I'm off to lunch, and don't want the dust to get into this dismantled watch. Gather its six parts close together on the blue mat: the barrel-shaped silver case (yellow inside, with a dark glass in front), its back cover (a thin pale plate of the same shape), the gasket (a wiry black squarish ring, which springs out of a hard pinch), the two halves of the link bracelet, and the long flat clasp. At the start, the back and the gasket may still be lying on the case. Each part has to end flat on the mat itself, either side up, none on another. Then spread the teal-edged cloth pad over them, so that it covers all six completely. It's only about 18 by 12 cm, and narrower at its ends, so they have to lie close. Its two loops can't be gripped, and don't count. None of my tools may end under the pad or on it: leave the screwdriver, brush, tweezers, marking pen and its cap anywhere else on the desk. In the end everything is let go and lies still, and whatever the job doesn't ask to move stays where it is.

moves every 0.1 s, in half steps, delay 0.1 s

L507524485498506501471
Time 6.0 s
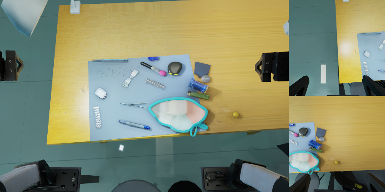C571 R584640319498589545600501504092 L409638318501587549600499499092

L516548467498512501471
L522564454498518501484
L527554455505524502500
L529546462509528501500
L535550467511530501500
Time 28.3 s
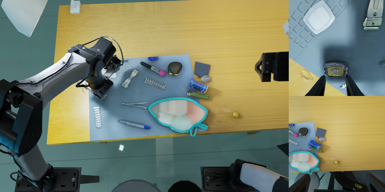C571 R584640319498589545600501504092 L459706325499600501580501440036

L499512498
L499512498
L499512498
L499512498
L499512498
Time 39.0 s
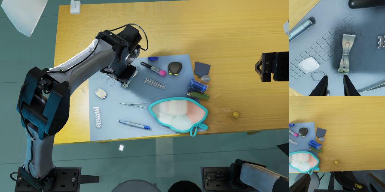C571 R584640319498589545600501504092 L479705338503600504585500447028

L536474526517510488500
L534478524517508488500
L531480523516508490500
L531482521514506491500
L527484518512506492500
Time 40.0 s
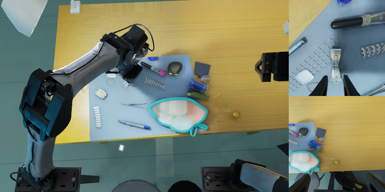C571 R584640319498589545600501504092 L486705341509599512580500440028

L508486510505500496500
L505486509505500496500
L505486509
L504488507
L504488505
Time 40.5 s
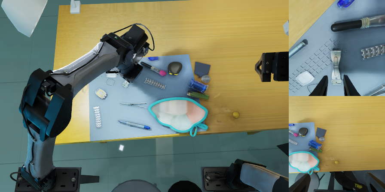C571 R584640319498589545600501504092 L486705341509599513580500440028

L503488503
L501488504
L501490504
L501490504
L501492502
L500496500
hold
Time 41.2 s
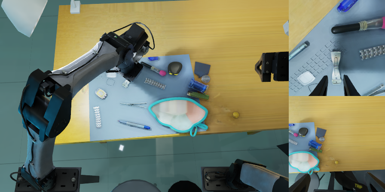C571 R584640319498589545600501504092 L487703342510598514580500440028

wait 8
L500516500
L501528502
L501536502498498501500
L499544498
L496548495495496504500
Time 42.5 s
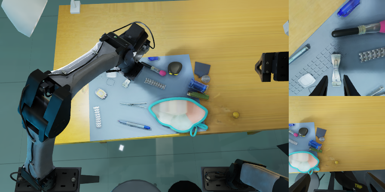C571 R584640319498589545600501504092 L487703343512598516580500440028

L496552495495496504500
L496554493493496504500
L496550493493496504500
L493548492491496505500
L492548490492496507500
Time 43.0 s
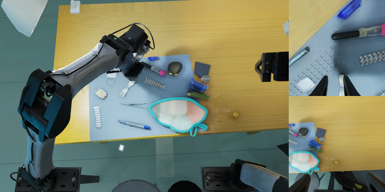C571 R584640319498589545600501504092 L488704344513597518580500440028

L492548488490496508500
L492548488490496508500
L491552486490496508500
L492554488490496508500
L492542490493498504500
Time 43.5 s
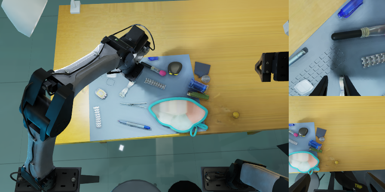C571 R584640319498589545600501504092 L488707344512598517580500441028

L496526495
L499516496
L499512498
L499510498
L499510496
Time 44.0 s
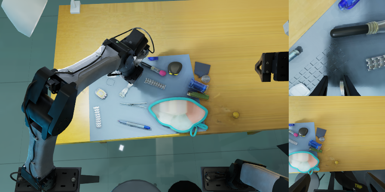C571 R584640319498589545600501504092 L487710343511598516581500441028

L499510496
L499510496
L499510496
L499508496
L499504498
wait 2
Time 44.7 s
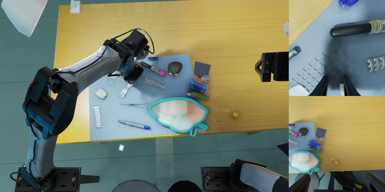C571 R584640319498589545600501504092 L487711343511598515581500441028

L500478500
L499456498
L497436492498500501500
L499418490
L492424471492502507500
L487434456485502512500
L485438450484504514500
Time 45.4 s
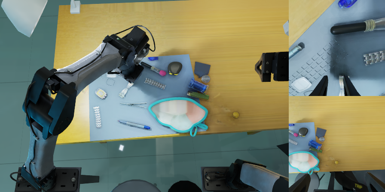C571 R584640319498589545600501504092 L487707341508599512581500441028

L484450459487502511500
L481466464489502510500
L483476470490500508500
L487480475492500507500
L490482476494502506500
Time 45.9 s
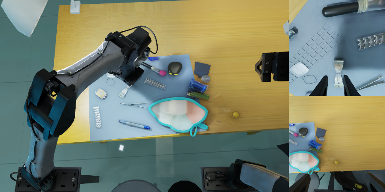C571 R584640319498589545600501504092 L485704336502600504580500440028

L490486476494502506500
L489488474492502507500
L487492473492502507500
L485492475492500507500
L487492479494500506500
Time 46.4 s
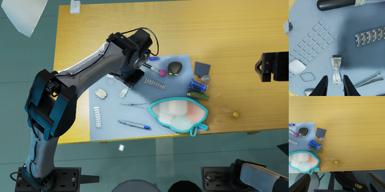C571 R584640319498589545600501504092 L485704334501600502580500440028

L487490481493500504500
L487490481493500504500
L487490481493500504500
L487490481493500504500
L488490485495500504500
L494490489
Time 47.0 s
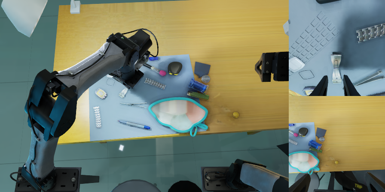C571 R584640319498589545600501504092 L484704332499600499580500440028

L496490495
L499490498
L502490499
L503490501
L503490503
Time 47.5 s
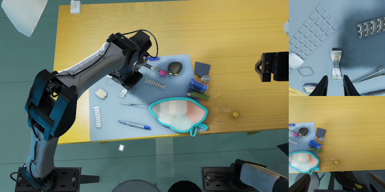C571 R584640319498589545600501504092 L483704331498600498580500440028

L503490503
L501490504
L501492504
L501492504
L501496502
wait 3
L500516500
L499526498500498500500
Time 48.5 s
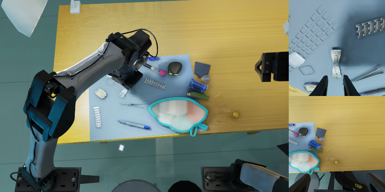C571 R584640319498589545600501504092 L483703331498600499580500440028

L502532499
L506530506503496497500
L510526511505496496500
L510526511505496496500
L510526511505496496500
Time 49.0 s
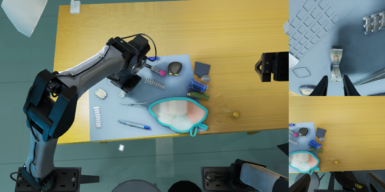C571 R584640319498589545600501504092 L482708329497600497581501441028

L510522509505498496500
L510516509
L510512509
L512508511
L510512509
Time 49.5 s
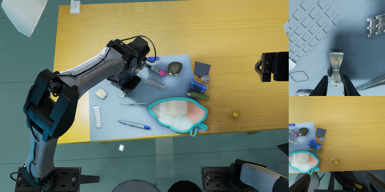C571 R584640319498589545600501504092 L482710329498600498581501442028

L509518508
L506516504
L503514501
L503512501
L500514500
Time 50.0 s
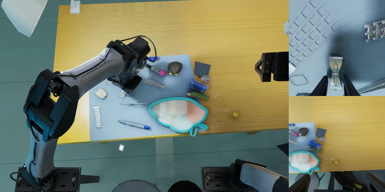C571 R584640319498589545600501504092 L483710330499600500581500442028

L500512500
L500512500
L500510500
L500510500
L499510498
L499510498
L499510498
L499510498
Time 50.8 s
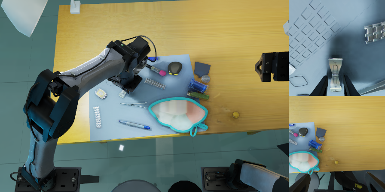C571 R584640319498589545600501504092 L483710331500600500581500442028

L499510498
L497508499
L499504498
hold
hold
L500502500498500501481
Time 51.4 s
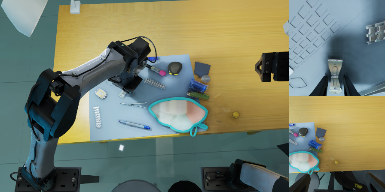C571 R584640319498589545600501504092 L483711330499600500581500442028

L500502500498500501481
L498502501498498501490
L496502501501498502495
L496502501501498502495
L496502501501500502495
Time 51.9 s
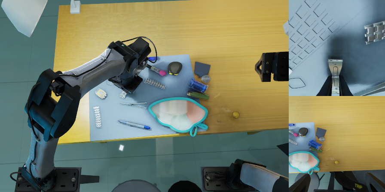C571 R584640319498589545600501504092 L483711330499600499581500442013

L496478501501500502504
L496452501
L492434507501496502500
L489420512500494500500
L477432519498480501500
L467448520498466501500
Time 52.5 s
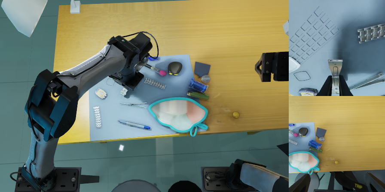C571 R584640319498589545600501504092 L485704332500600500582500443013

L457464523497458503500
L456476526497456503500
L464478525498462501500
L474484515498474501500
L477486512498478501500
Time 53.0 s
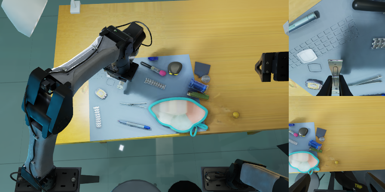C571 R584640319498589545600501504092 L479702337499600500593500463013

L479486513498480501500
L478486516498478501500
L477486519498478501500
L477484519498478501500
L479484513500482500500
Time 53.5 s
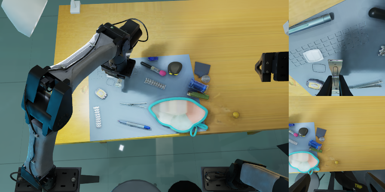C571 R584640319498589545600501504092 L477702339499600499596501473013

L482484508500486500500
L485484505500492500500
L486484503
L486484503
L487484505
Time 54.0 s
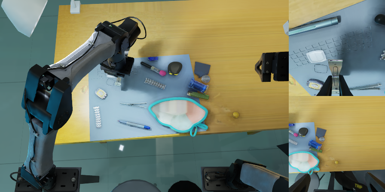C571 R584640319498589545600501504092 L477702340499600499597501477013

L486484503
L488484502
L494484502
L501484502
L503486501
L503490501
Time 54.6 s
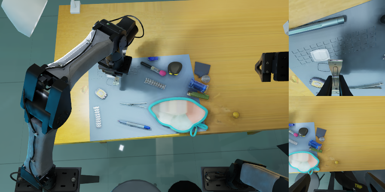C571 R584640319498589545600501504092 L475701340499600498598501479013

L502492499
L502492499
L503492501
L503494501
L503494501
L503494501
L503494501
L503494501
L501494502
L501496502
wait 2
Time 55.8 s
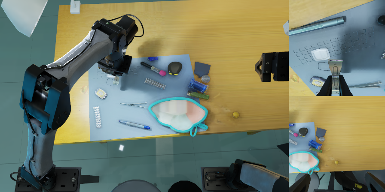C571 R584640319498589545600501504092 L475700340499600499598501479013

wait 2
L499518498
L497530499500498500500
L497536499
L498540501
L501538502
L501538502502496499500
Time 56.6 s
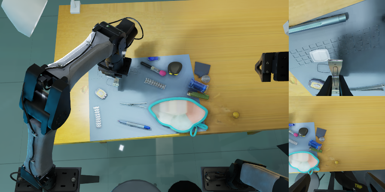C571 R584640319498589545600501504092 L475704339499600498598501479013

L499536504
L501528504
L501530504
L499534503
L498538501
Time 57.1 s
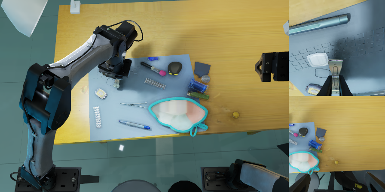C571 R584640319498589545600501504092 L475707339499600499598501480013

L498532501
L498530501
L498526501
L497526499
L497526497
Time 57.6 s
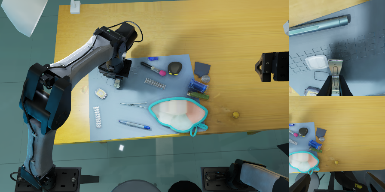C571 R584640319498589545600501504092 L475707340500600500598500480013

L497526497
L497524497
L497518499
L498514501
L497514499
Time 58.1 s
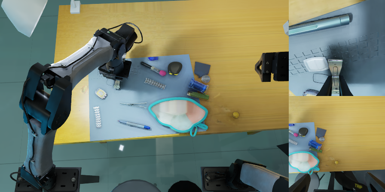C571 R584640319498589545600501504092 L475709340500600500598500481013

L497512499
L497512497
L497512497
L497508497
L497504499
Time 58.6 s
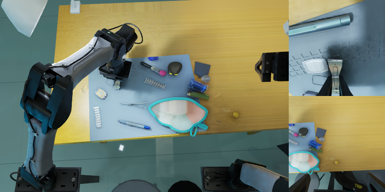C571 R584640319498589545600501504092 L475710340499600499598501481013

hold
hold
hold
L500500500498500501514
L500500500498500501506
hold
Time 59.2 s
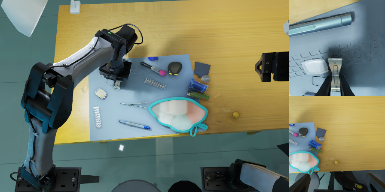C571 R584640319498589545600501504092 L475711339499600499598501481020

L500496500
L502494499
L502494499
L502494499
L502470499
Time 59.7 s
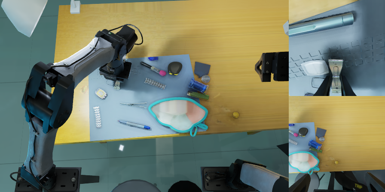C571 R584640319498589545600501504092 L474711339498600499598501481020

L502446499
L492432482500494500515
L481428458500490500515
L467442429498482501509
L460446414501478497500
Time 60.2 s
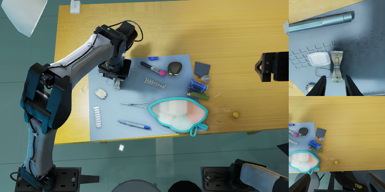C571 R584640319498589545600501504092 L473705336497600497599502485034

L461458410505474496500
L479470439507480496500
L488478447510480492500
L490482446512480492500
L480484424510476492500
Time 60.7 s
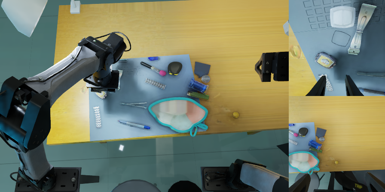C571 R584640319498589545600501504092 L464702322495600494600505498034

L493478449512482492500
L496480457514482491500
L497486459512482492500
L489492449508482493500
L493488456510484492500
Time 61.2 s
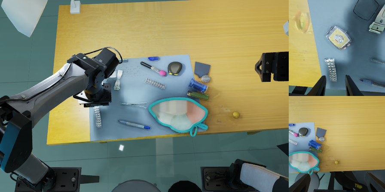C571 R584640319498589545600501504092 L458701309495600494599506512034

L497488467510488492500
L502490474510490492500
L504498482510494492500
L506504485508496493500
L507506489508498493500
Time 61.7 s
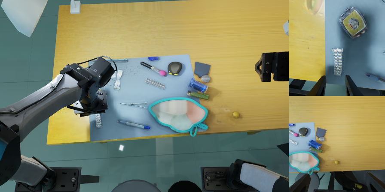C571 R584640319498589545600501504092 L456701304495600495598505519034

L508506491510500492500
L509506490510502492500
L509504490510502492500
L511498496510502492500
L510494499510502492500
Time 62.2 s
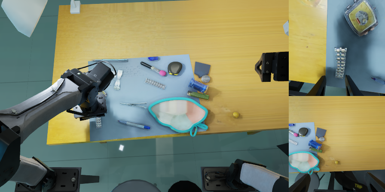C571 R584640319498589545600501504092 L456704302495600495598506521034

L511492501510502492500
L510492499508502493500
L509492497508502493500
L508492497508502493500
L508492497506502494500
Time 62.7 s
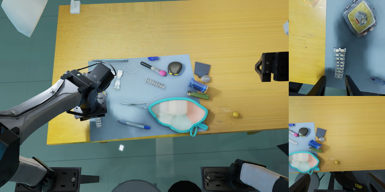C571 R584640319498589545600501504092 L456704302497600497598504521034

L507494502505502496500
L504500501
hold
hold
hold
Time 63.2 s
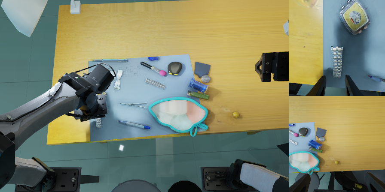C571 R584640319498589545600501504092 L457703302498600499598502520034

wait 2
L502512499
L502524499
L504530499
L504530501
L505530502498502501500
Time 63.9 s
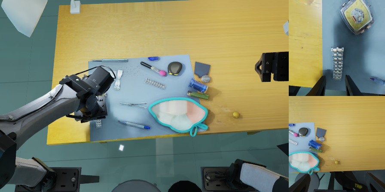C571 R584640319498589545600501504092 L457706301499600500598501520034

L504530501
L502532499
L501528497
L501524497
L501518497
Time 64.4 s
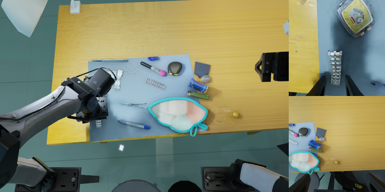C571 R584640319498589545600501504092 L458708302500600501598500519034

L499518496494502502500
L496522495495500504500
L496528495495500504500
L497524497
L499516498
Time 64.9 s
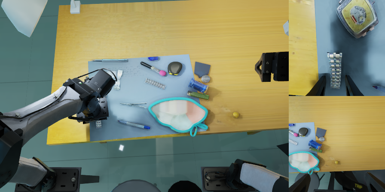C571 R584640319498589545600501504092 L457710302499600500598501519034

L500510500
L499510498
L499510498
L499510496
L497508499
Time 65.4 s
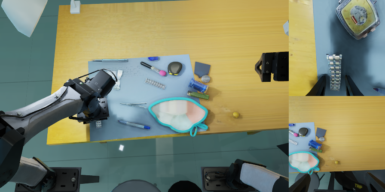C571 R584640319498589545600501504092 L458711302499600500598501519034

L499504498
hold
hold
L500502500498500501479
L500502500498500501479
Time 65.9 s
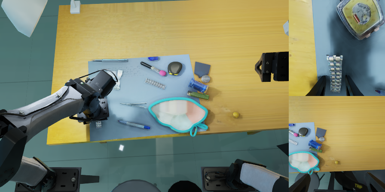C571 R584640319498589545600501504092 L458711302499600500598501519026

L497502499498500501488
L497500499498500501495
L497500499498500501495
L497500499498500501495
L497474499498500501505
L497448499
L510430518499506503500
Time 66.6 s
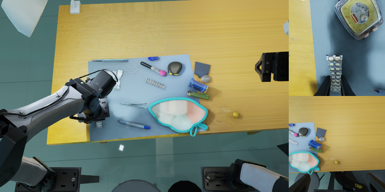C571 R584640319498589545600501504092 L458711301499600499598501519018

L524418540502514499500
L537438559502522499500
L536468562499526503500
L536488562495530504500
L521490542497524503500
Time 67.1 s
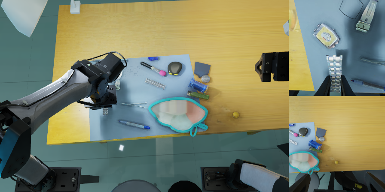C571 R584640319498589545600501504092 L467702313499600499600501509018

L523482549500524500500
L528480556500524500500
L538482574502528499500
L525486555502522499500
L517488545500522500500
